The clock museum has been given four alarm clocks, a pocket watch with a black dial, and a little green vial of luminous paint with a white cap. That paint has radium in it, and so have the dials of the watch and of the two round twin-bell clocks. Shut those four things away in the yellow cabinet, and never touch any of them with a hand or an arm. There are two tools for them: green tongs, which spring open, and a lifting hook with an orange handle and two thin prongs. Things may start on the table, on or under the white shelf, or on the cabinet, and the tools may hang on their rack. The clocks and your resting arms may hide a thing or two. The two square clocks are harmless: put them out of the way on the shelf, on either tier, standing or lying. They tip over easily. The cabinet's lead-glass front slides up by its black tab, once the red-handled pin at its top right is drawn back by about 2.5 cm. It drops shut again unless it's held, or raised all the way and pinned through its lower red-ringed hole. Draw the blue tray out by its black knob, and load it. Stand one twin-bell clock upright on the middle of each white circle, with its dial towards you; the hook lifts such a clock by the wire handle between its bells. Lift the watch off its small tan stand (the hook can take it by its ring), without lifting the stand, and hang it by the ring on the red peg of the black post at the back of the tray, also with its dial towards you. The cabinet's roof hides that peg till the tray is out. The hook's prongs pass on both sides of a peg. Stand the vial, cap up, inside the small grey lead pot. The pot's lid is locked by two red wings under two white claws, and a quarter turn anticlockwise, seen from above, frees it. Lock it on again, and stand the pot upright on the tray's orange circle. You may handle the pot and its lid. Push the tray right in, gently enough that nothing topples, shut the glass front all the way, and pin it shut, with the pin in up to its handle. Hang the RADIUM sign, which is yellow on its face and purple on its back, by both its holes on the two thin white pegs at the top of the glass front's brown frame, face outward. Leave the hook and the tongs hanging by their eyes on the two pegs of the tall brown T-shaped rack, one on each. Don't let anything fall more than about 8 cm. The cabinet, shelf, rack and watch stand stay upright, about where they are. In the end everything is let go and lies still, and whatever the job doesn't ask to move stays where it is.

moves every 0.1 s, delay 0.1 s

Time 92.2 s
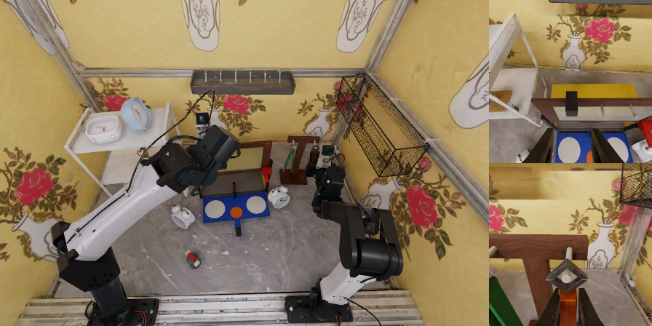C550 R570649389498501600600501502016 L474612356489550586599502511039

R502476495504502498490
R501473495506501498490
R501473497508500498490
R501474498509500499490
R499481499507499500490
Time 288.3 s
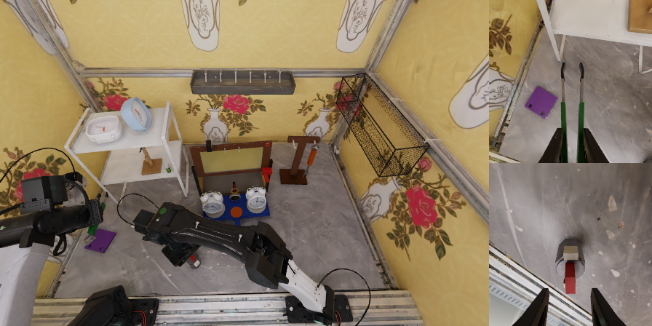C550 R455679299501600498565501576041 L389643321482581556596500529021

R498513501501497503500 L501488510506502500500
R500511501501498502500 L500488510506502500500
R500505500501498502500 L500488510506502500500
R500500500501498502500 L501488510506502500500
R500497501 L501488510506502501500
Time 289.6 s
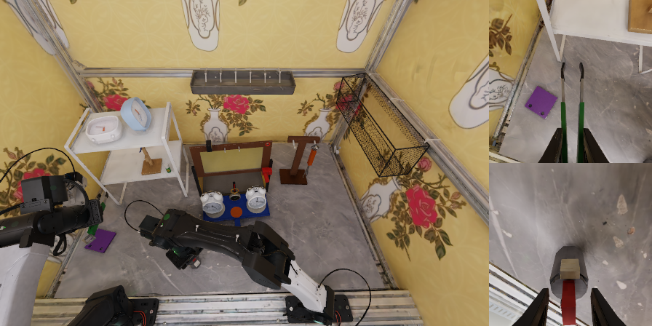C550 R455686299501600498564501576041 L389643321482581556596500529021

R501497500 L501488510506502500500
R501497500 L500488509506502501500
R501497500 L500489508505502501500
R501498500 L500491506504501501500
R501498500 L500493504
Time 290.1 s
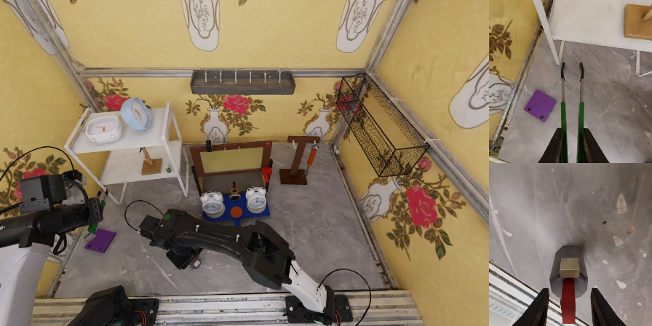C550 R456685299501600498564501577041 L389642323483579558596500529021

R502499500 L500494504
R502499500 L500494503
R501499500 L500494503
R500498501 L500494503
R500498501 L500494503
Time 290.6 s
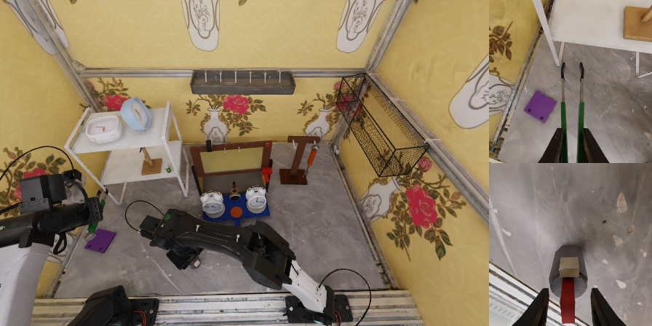C550 R456685298501600498564501577041 L389642323483579559596500529021

R500498501 L500494503
R500498500 L500494503
R500498500 L500495503
R500498501 L500497502
R500498501
R500498501
hold
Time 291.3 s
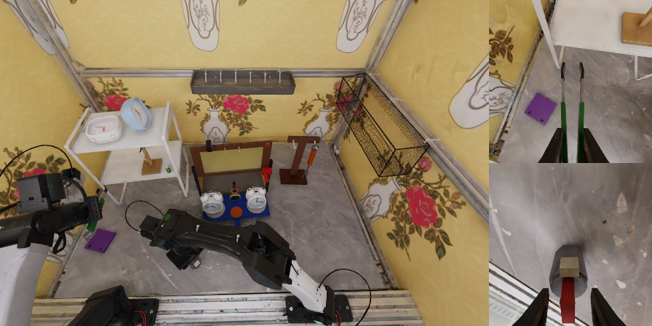C550 R456685298501600498564501577041 L389640324482578560596500529021

R500498501501500500492
R500498500501500500492
R500498501501500500484
R500498501501500500484
R500498502501500501484
R499498502501500501487
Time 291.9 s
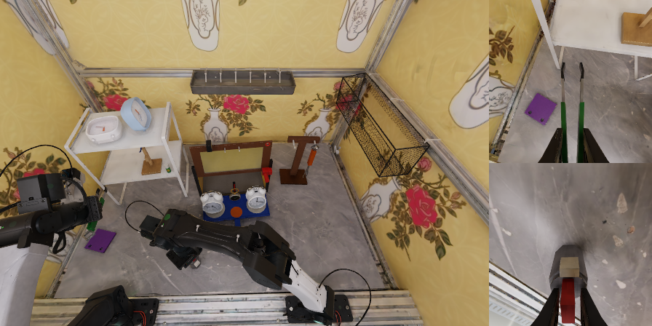C550 R456685298501600498564501577018 L389640324482578560596500529021

R499498501501500501490
R500499501501500500492
R501500501501500500495
R501500501501500500495
hold
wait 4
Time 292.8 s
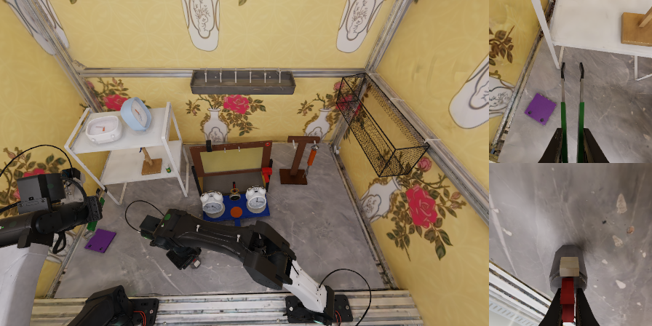C550 R456685298501600498564501577011 L389640324482578560596500529021

hold
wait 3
R506494498499500496490
R512488496497500493490
R510465502500505499490
R507446507502509506490
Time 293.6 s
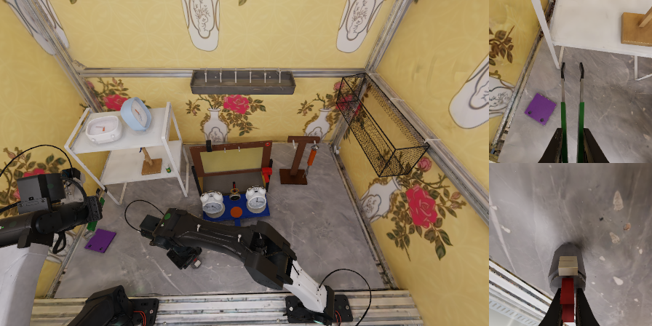C550 R457683298502600499564500577011 L389640324482578560596500529021

R521460509502515508490
R538476510502520508490
R558488508501523505490
R562497506500524502490
R557499507501524502490
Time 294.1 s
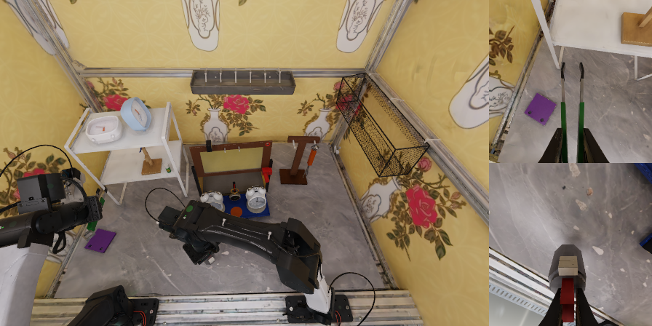C550 R473676299501600499576500565011 L389640324482578560596500529021

R554499508502524503490
R552498509503523504490
R552498509503523504490
R543502510503519504490
R533506510503517505490
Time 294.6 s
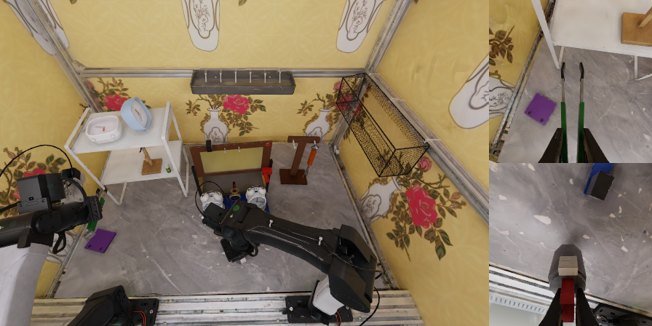C550 R499677300501600500591499541011 L389640324482578560596500529021

R518517507502511502490
R507525505500507500490
R499523504499503499490
R496519504
R497515504499503499490
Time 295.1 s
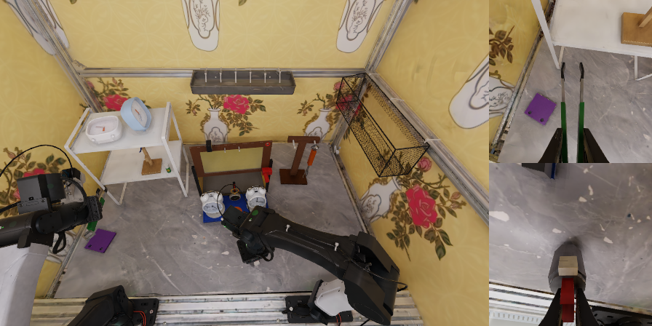C550 R509684300502600500595498532011 L389640324482578560596500529021

R499514502498503498490
R499511502498503498490
R501511500497503497490
R499507500498502499490
R496503499498501500490
R496503499
R496503499
R497503499
R497503499
R497503500
R497503500
R497503499
R496503499
R496503499
R497503500
R497503500
R497503499
R496503499
R499503499498486500490
R501503500498470500490
R501503499498456500490
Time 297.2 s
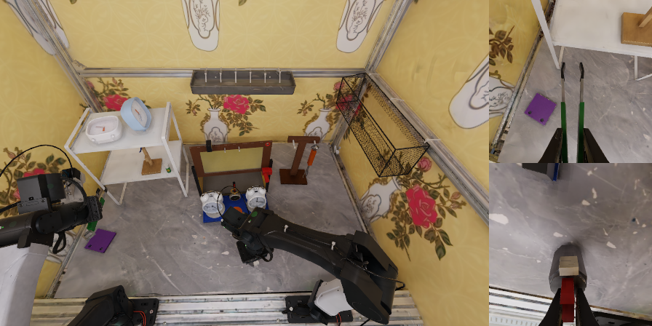C550 R508685300501600500593498537011 L389640324482578560596500529021

R501503499498449499490
R501503499498445499490
R500503499498443499490
R500503498498441499490
R500503498498441499490
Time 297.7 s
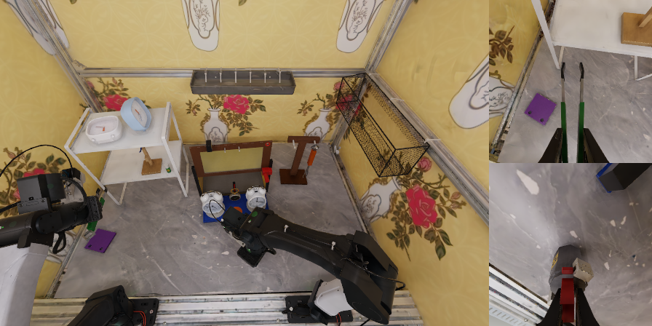C550 R508685300502600501556499583011 L389640324482578560596500529021

R500503498497442500490
R500503497497443500490
R499503497497449500490
R499503497497456500490
R499503497497467500490
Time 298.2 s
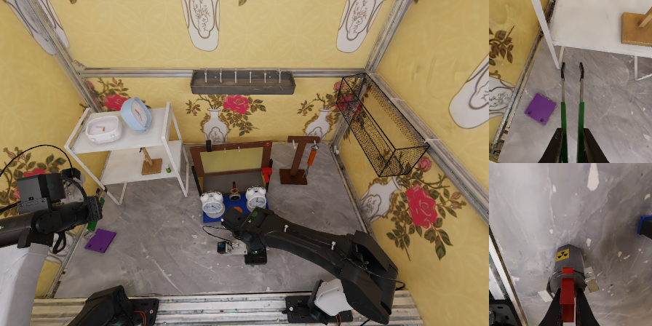C550 R509685300502600501493499600011 L389640324482578560596500529021

R499503497497477500490
R499503496497486500490
R499503496496492500490
R502494494495496499490
R505485492495498498490
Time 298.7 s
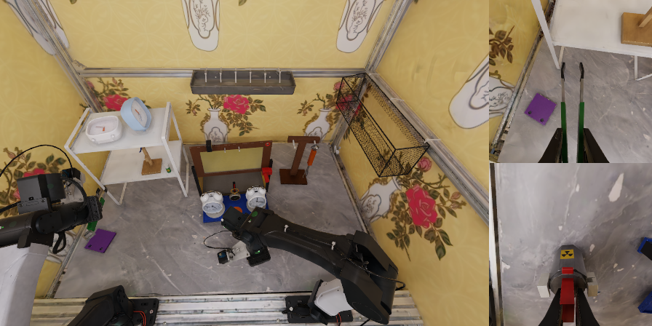C550 R509685301502600501470500595011 L389640324482578560596500529021

R502480494496499499490
R499478497497499501490
R499485497497499501490
R500492496496499500490
R501498496496500499490
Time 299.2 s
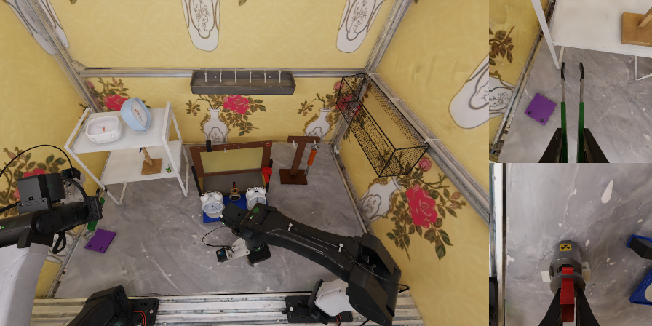C550 R508680301501600501469499595011 L389640324482578560596500529021

R499501497496500500490
R498500497497501500490
R498500497497501500490
R498500497497501500490
R498500497497500500490
R498500497497500500490
R498500498497500500490
R499500498497500500490
R499500498497501500490
R499500498497501500490
R499500498
R499500498
R499500498
